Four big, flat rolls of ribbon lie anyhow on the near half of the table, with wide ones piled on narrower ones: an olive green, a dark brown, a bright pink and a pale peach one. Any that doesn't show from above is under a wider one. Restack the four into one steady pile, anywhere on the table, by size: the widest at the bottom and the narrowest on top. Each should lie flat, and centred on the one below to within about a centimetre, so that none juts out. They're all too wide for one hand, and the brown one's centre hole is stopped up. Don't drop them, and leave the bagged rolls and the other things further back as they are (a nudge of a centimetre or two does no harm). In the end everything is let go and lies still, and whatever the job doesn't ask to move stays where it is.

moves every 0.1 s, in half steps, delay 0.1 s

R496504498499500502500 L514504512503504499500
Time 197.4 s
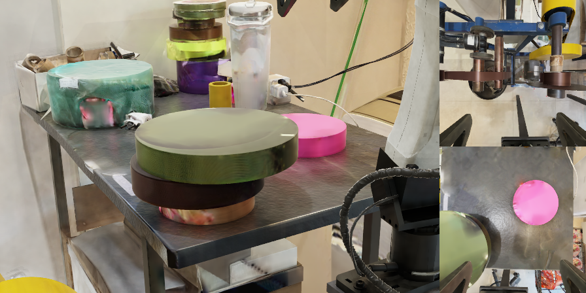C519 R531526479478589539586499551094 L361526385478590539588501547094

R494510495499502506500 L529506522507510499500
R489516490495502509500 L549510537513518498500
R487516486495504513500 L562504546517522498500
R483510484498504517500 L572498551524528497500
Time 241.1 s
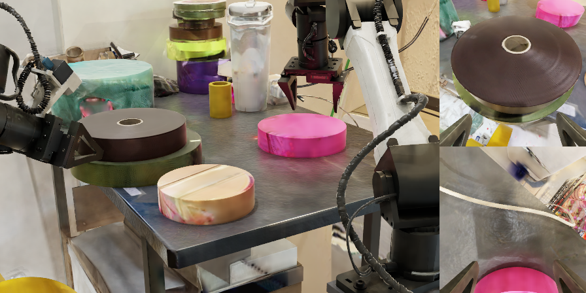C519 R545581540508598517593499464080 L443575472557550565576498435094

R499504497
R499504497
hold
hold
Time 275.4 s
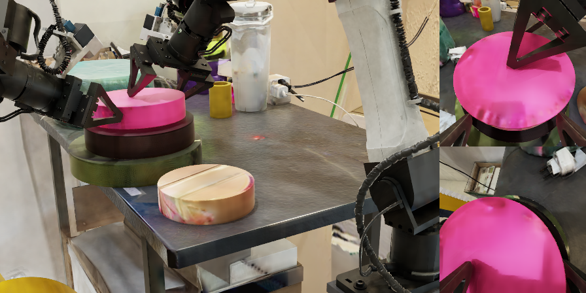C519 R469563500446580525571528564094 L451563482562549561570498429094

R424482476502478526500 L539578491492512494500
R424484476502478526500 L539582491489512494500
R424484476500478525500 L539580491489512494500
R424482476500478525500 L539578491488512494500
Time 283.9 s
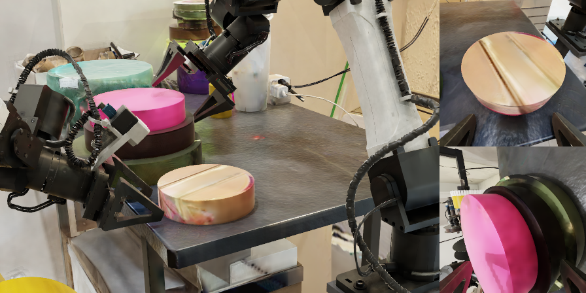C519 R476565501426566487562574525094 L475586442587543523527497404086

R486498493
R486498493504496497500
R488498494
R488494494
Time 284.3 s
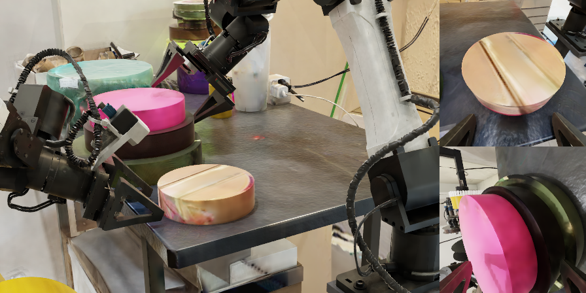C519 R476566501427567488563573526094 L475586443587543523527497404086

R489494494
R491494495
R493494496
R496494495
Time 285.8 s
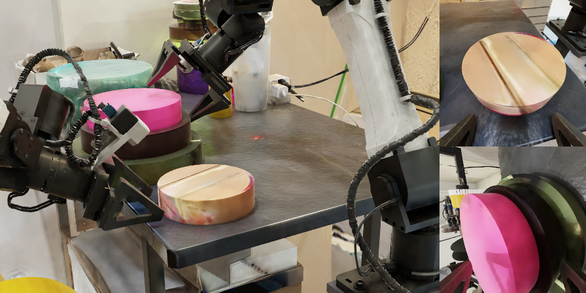C519 R474565500427567487563573527094 L475586443587543523527497404086

hold
hold
R529512504497502494500
R559520508496504487500
R571524510494506486500
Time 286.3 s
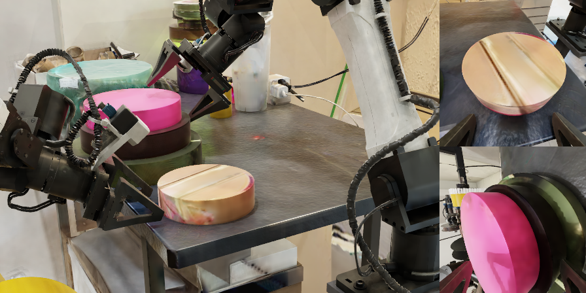C519 R475564500427567486561573529094 L475586443587543523527497404086

R574520505500514482486
R572514500508520480486
R573508468515522476492
R575500456523524474500
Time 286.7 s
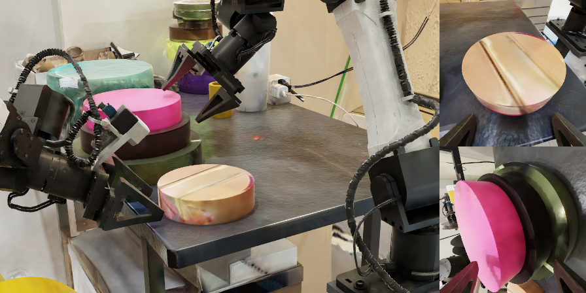C519 R481565497428568485564573525081 L475586443587543523527497404086

R565500471525524475500
R562516476527528474500
R562538472527530474500
R564550464524532472500
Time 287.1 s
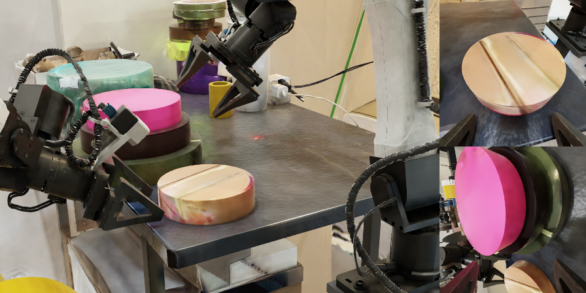C519 R489563485432573496570566528080 L475586443587543523527497404086

R562548467527532474500
R559546477532534474500
R561554473532536474500
R560556475530536473500
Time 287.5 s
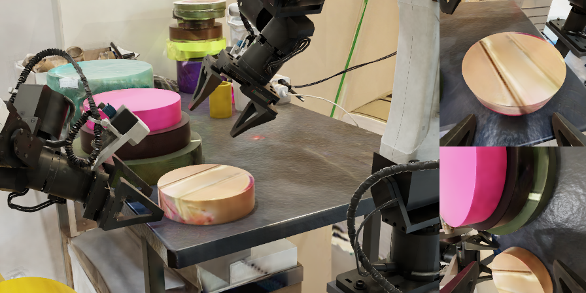C519 R495568472438578506576558529080 L475586443587543523527497404086

R561558478529538475500
R562558481531538476500
R554546501526536480500
R550542504524532481500
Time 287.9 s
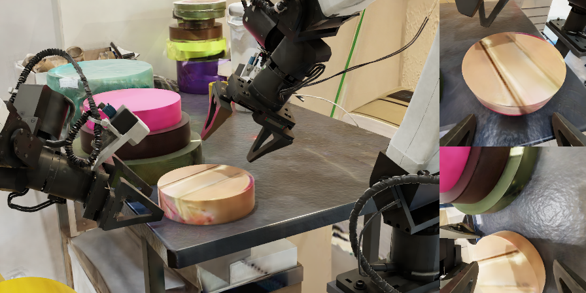C519 R499575462444581514581551529080 L475586443587543523527497404086

R547538509523532483500
R548544498520530483500
R546538504519528485500
R536526510519524490500
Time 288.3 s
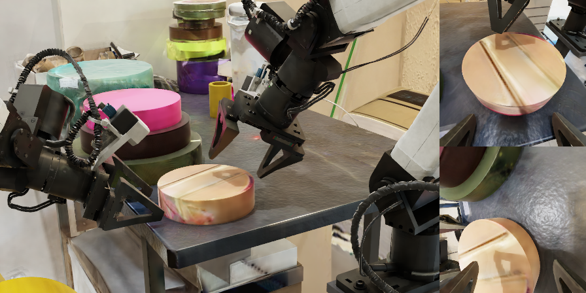C519 R503579455448583520584546529080 L475586443587543523527497404086

R527518514517520493500
R522514514515518497500
R520514517515518497500
R518514516515518497500
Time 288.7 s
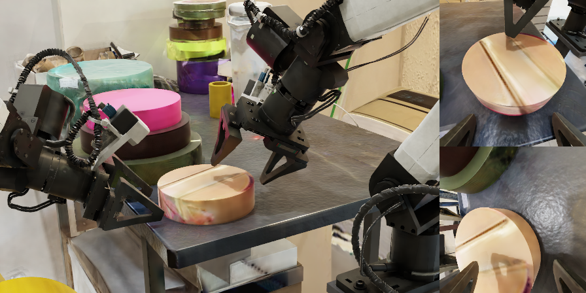C519 R503579452447582521583546530080 L475586443587543523527497404086

R517514516515516497500
R518514516515516497500
R519514519515518497500
R521516525513520496500
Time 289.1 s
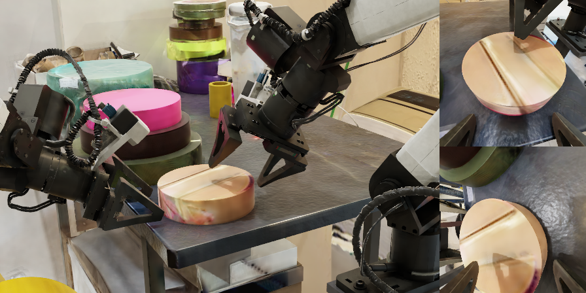C519 R502579449445581520581548533080 L475586443587543523527497404086

R523516530513520496500
R523516534513522493500
R523516534513522493500
R523516534513522493500
R523516534513522493500
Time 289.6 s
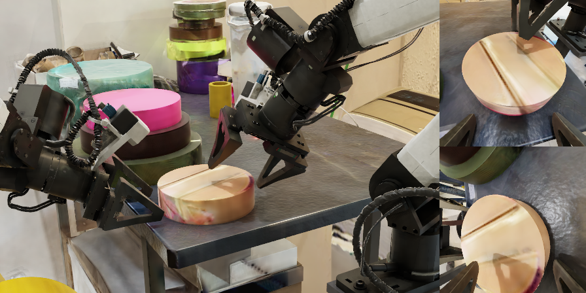C519 R502579449444580520581548533080 L475586443587543523527497404086

R521512533513520493500
R518506530512516495500
R514502525511512497500
R511502517508508497500
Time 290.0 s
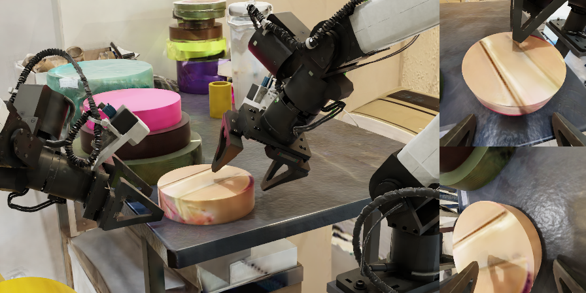C519 R503581451446580527584546530080 L475586443587543523527497404086

R508502511504506497500
R505500507
hold
hold
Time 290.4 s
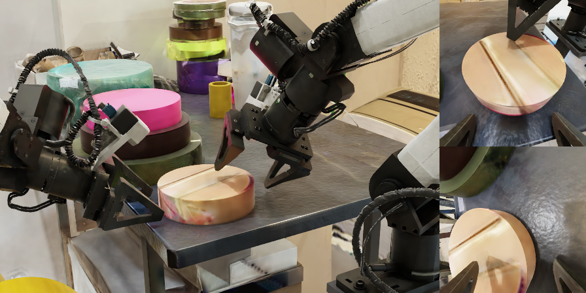C519 R504581453448580530585544528080 L475586443587543523527497404086

hold
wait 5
R491502495501498494500 L509498500501498503500
R486504493503498490500 L515496501499494506500
R483504493504500488500 L520494501499492506500
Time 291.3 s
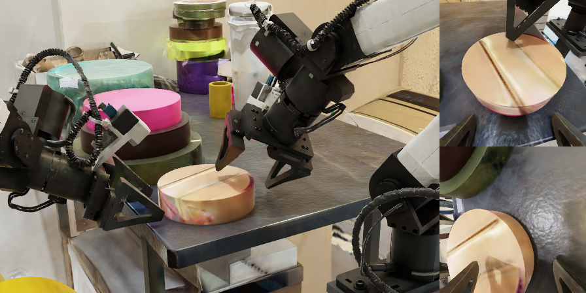C519 R504582452450582529586542528080 L476586442586544524528497404086

R479496498506500489500 L519490503498492508500
R480490503507502490500 L515486506499490506500
R480490503507502490500 L507486508497490505500
R483492502508504489500 L503484508498492504500
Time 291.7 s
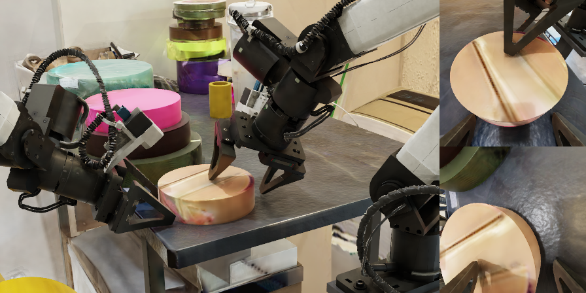C519 R501583451454584530588537530080 L478587442584547526530498405086

R487494502507504490500 L502484505
R493492505505504494500 L502484505
R497494505505504496500 L500484504
R498494504 L500484504
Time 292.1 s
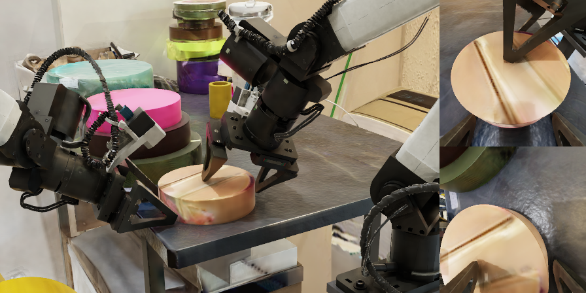C519 R500583451457584532589534530080 L479587442584548527531498405086

R497494501 L500484504
R497494501 L500486504
R497494501 L501486503
R497494501 L501486503
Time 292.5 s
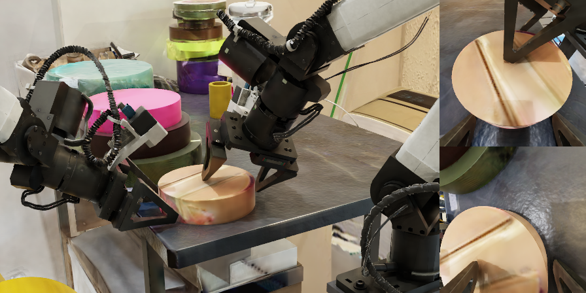C519 R500583452457584533589533530080 L479587442583549527533497406086

L501488503
R504500497 L501488503
R505504496 L501490503
R504504497 L501492503
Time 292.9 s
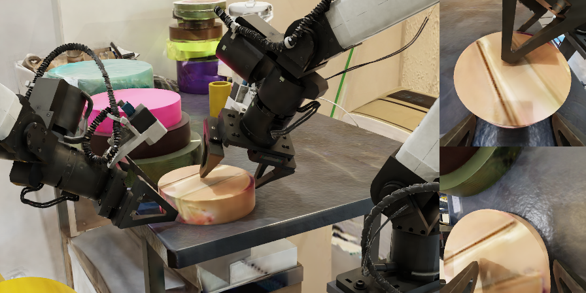C519 R500582452458584534590533530080 L479586442583549527533497406086

L501494503
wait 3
R492500498499498502500 L505498503504500500500
R484502496500496504500 L509498505506500501500
R478500495500496504500 L513498505508498502500
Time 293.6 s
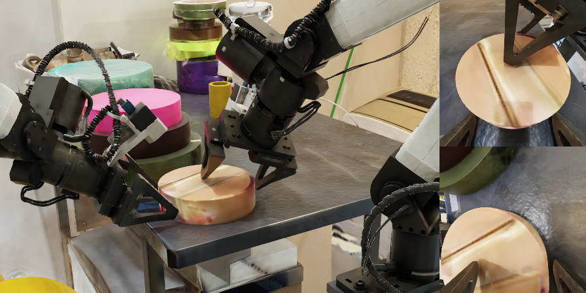C519 R500583452459585533590532530080 L479585443583549527533497406086

R472498497501496507500 L517498507510498503500
R478496500501498507500 L514498507510498503500
R480496499500496509500 L513498505508498502500
R479496496500494509500 L513498505508500502500
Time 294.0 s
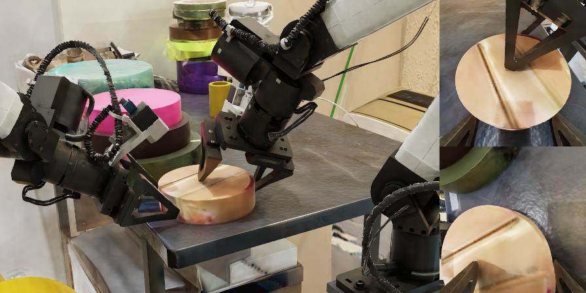C519 R499583451459585533590532530080 L479585443582549528534498406086

R481490497501496507500 L512492502505502498500
R483486498501496507500 L513486500504506493500
R483486498501496507500 L513486500503506495500
R483486498501496507500 L513486500503506495500
R483486498501496507500 L513488500503506495500
R481486497501496507500 L513490500505506496500
R481486497501496507500 L512490499505506496500
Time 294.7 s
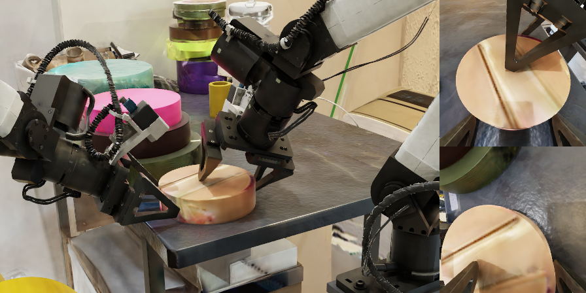C519 R499583451459585533590531530080 L479585443582549528533498406086

R480486499501496507500 L512490499505506496500
R480486499500496509500 L512490499505504496500
R482486500500496509500 L512490499505504496500
R484486501502498510500 L511490501505504496500
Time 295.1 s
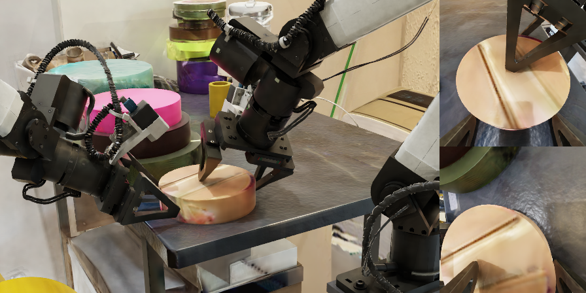C519 R499583451460585533590530530080 L479585443582549528533498406086

R484488501502498510500 L511490501505504496500
R484488501502498510500 L511490501505504496500
R471478499502494514500 L513492500505504496500
R461470497501492519500 L513492500505504496500
R463470497501490516500 L514474503507504495500
R468468497501490516500 L515458506511504492500
R469470495499490515500 L516448508511504492500
R470472493499490515500 L516440508513504493500
R470474493499490515500 L516442508513504493500
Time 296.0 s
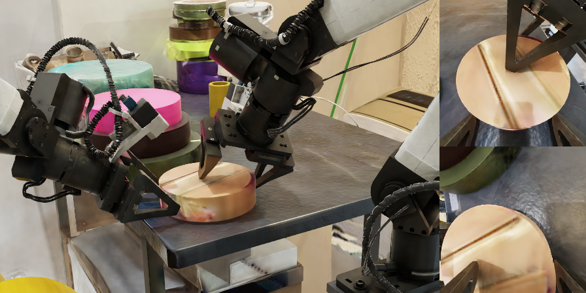C519 R499582451461586533591530530080 L479584443583549527533497406086

R467470494497486514500 L513436509513502493500
R466464496494484515500 L511430513514502494500
R464458499494482515500 L511424517514500494500
R462456500494482515500 L508420520514498494500
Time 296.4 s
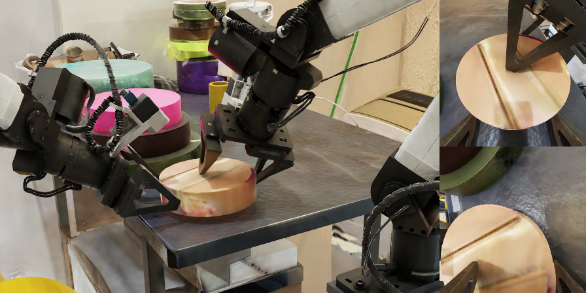C519 R499579453462586534591529530080 L479581445583549527533497406086

R463466494493482517500 L509430514514498494500
R464476488493482517500 L510440507512500495500
R465484484493482517500 L512448504512500495500
R468486483493484517500 L513452505512500495500
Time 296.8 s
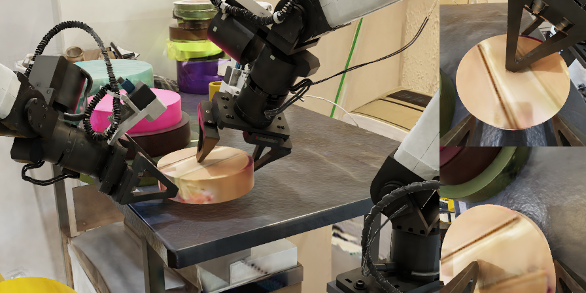C519 R499577454461586534591529531080 L479579446583548528534497406086

R468486483493484517500 L513452505512500495500
R468486483493484517500 L513450505512500495500
R468486483493484517500 L513450505512500495500
R468486483493484517500 L513450505512500495500
R480480487493484510500 L514438503512500495500
R492472489493484505500 L514426503509500496500
R495456493491482504500 L517408507509498496500
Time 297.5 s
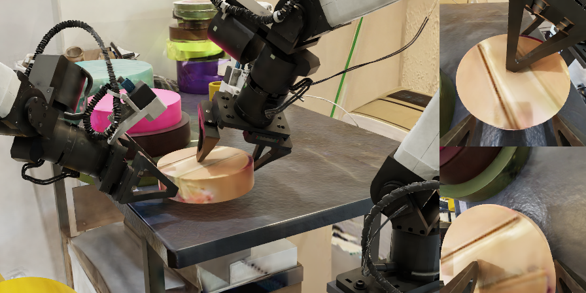C519 R499576454461586533590529532080 L479578446583548528534497406086

R497448494491482504500 L517398507506498497500
R492436498489480503500 L511386513505496498500
R491430500487478502500 L505380516504494497500
R481430506487476502500 L499406524497492501500
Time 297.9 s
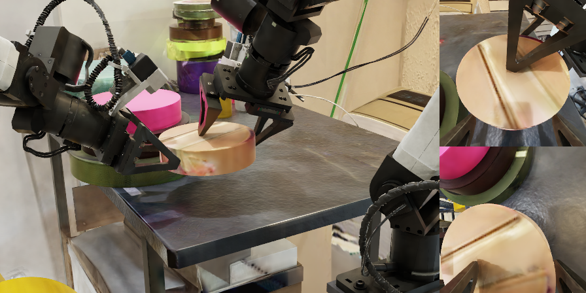C519 R500564458461586532590528533080 L480566449583548529535497406086

R477440506487476504500 L496436525495494502500
R477462497487478504500 L497466519492496503500
R473474499487478504500 L498474521493498501500
R470478505486480502500 L498480526493500501500
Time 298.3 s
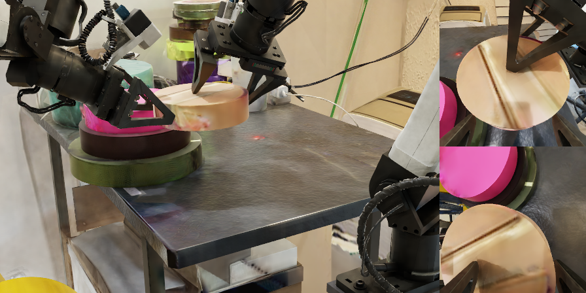C519 R497553463459585532589530536080 L478555454582548532538497407086

R470488505486480502500 L500490525
R475500496487482502500 L504500518
R481512485486482502500 L511512508498504499500
R482514484486482502500 L514514507499506497500
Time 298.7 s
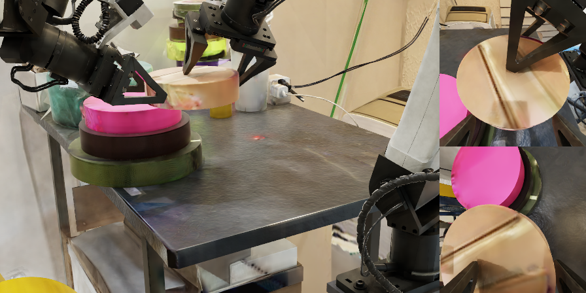C519 R494548468458585531588530537081 L475550458581549533540496408086

R480512487486482502500 L513512509501506498500
R481512485487484502500 L515510510502508496500
R485512481487484502500 L518512505502508496500
R487516477487486502500 L520514501502508496500
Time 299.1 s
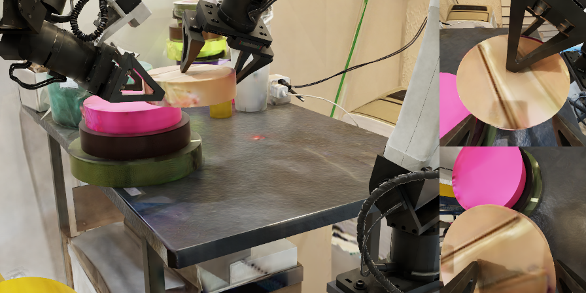C519 R493547469458586530588530538081 L474549459580549533541495409086

R488516476487484502500 L521516499502508496500
R488516476487486502500 L521516499502508496500
R488516476487486502500 L521516499502508496500
R488516476487486502500 L520516501502508496500
R488516476487486502500 L521516499502508496500
R488516476487486502500 L521516499502508496500
R477514483487480504500 L510516516504500497500
R464512490486472506500 L499516531504494497500
R451512504486466506500 L488510548506486497500
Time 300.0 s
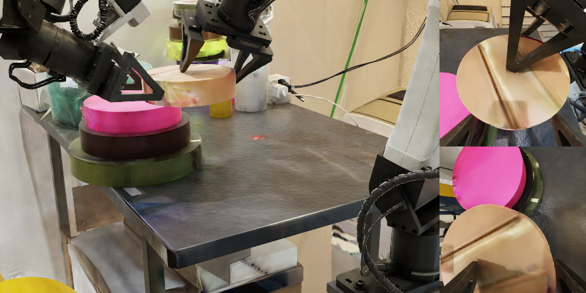C519 R492547470458586528587530539081 L473549460580549534542495409086

R444512511486460506500 L481506562510480498500
R436510518486456506500 L474504572510476498500
R433512519484452505500 L468502578511472497500
R432516518481452506500 L464504583511470497500
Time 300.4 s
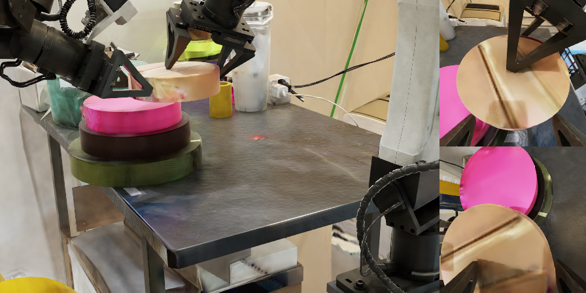C519 R484547479455586523582530548081 L467549467576549543551496414086

R432522514479452505500 L462506582511468497500
R435526509478452504500 L462508582512468499500
R436528505476452503500 L461510583512468499500
R443530497476458503500 L465518574509476500500
